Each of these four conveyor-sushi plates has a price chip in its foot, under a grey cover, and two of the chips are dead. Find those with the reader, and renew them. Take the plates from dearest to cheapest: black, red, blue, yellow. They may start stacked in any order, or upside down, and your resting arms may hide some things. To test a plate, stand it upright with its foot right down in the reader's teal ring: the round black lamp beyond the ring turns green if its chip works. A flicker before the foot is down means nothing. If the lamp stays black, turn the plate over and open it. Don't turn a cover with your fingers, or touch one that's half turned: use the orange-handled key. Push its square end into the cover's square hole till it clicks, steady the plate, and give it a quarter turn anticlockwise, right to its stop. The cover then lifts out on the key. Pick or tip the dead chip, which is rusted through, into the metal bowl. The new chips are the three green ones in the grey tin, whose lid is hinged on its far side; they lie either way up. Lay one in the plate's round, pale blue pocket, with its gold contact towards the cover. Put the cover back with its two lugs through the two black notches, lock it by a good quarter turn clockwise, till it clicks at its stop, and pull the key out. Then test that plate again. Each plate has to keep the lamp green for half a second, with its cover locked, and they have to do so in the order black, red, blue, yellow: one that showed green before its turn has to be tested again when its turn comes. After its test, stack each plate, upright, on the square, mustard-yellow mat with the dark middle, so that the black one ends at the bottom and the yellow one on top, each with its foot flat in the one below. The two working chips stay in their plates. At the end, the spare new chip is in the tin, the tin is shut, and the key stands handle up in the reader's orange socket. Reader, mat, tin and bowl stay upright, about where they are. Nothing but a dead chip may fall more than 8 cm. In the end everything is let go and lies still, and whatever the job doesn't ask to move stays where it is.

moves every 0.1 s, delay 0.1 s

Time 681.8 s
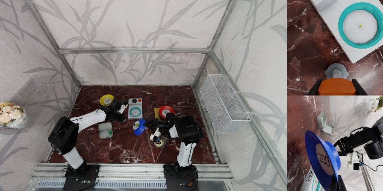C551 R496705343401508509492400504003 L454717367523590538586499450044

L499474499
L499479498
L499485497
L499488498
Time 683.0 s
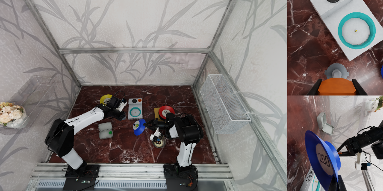C551 R496705343401508509492400504003 L454710366524589539586499450044

L503495494501497492490
L506490487501494484490
L508486482502492477490
L512485482502491474490
L515484482501492471490
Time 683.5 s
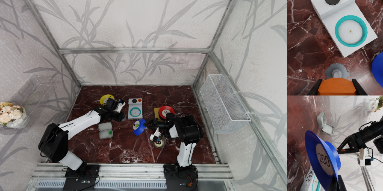C551 R496705343401508509492400504003 L455706360537582543588484456044

L517482482500492470490
L517481481500493469490
L517479482500494469490
L518479481499496468490
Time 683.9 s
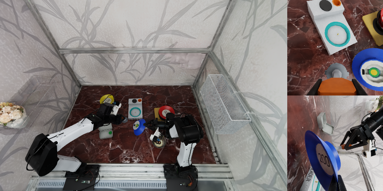C551 R496705343401508509492400504003 L458701354552572547585463462044

L519478481498498468490
L520482483498499470490
L521486486498500474490
L519490490499501479490
